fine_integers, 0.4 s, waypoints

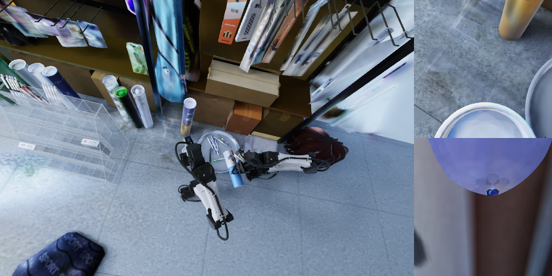R 27 -27 117, -7 63 -77, -1 -77 -63, 63. L 175 251 290, 66 6 -75, 9 -100 0, 66. Camera -112 366 1193, 35 -24 -91, -29 -95 14
2706,-2690,11718,-24536,-221,833,6344,17491,25054,29019,-29093,-1271,-10966,6635

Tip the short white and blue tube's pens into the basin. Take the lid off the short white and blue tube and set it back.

3094,-2638,11735,-24445,-43,1489,4460,17513,25033,29013,-29094,-1258,-10970,6090
